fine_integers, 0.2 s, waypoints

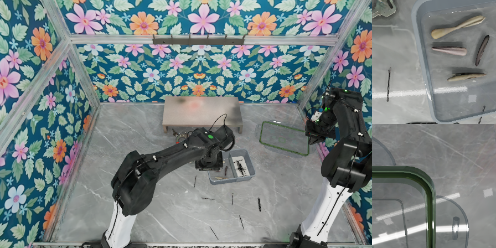R 384 -441 155, -2 1 -100, -34 -94 0, 1. L 289 -23 116, 18 -12 -98, -1 -99 12, 31. Camera -117 69 886, 63 0 -78, 0 -100 0
38371,-44105,15499,-30923,5389,404,117,28871,-2307,11575,30071,-29,2691,3101

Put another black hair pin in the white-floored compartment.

38384,-44102,15501,-30932,5383,403,0,27481,1980,8931,30946,-2485,2626,3288
